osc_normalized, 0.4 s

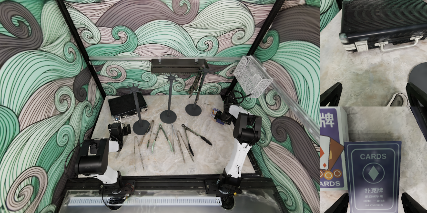R 454 -432 18, 23 -15 -96, -52 -85 1, 74. L 377 343 64, 85 16 -51, 18 -98 -1, 94. Camera -130 60 887, 65 0 -76, 0 -100 0

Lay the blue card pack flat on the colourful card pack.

[0.003, 0.001, 0.001, 0.000, 0.000, 0.000, -0.58, 0.000, 0.000, 0.000, 0.000, 0.000, 0.000, -1.00]
